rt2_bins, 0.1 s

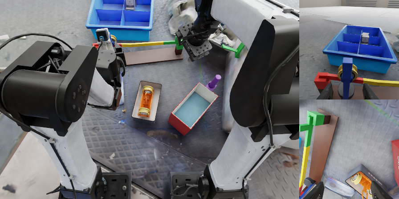R 437 -129 198, 22 11 -97, -85 -47 -25, 66. L 476 150 186, 97 17 -16, 17 -99 0, 44. Camera 56 4 659, 39 0 -92, -1 -100 0

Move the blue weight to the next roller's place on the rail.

0 128 128 128 128 128 128 77 134 129 126 128 129 126 136
